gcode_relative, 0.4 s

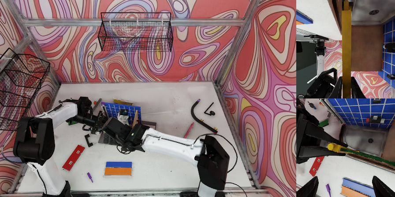R 241 80 172, 50 39 -77, 12 -91 -39, 85. L 297 112 145, -15 -91 -40, 99 -17 0, 12. Camera -120 -59 872, 64 -1 -77, -1 -100 0

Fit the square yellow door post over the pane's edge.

T1 G91 G1 X0.0 Y0.0 Z0.0 A0.0 B0.0 C0.0 S85.8
T2 G91 G1 X1.2 Y0.8 Z-0.4 A0.0 B0.0 C0.0 S0.0
